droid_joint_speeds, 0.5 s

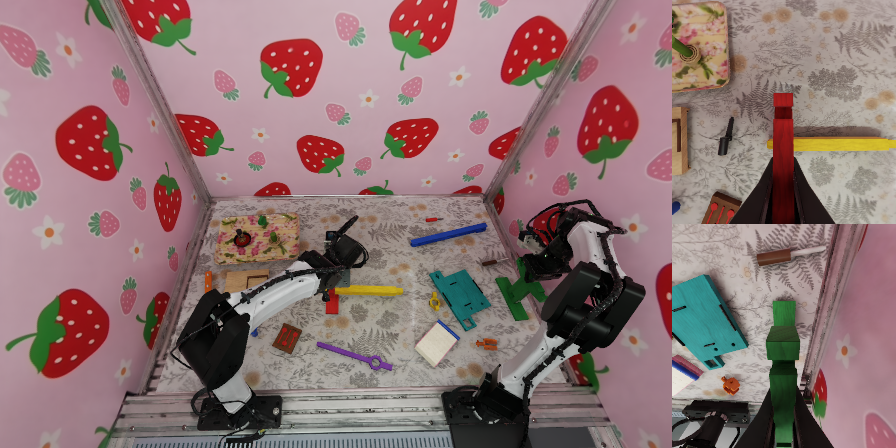R joints -33 108 93 -76 0 -38, 296 -498 130, 0 0 -100, 8 -100 0, 16. L joints -44 97 72 -41 -20 -37, 324 74 131, 52 -3 -86, -4 -100 1, 16. Camera -107 71 893, 63 -1 -78, -2 -100 0

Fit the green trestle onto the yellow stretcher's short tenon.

[0.00, 0.02, 0.26, -0.24, 0.00, 0.00, 1.00, 0.00, 0.00, 0.00, 0.00, 0.00, 0.00, 1.00]
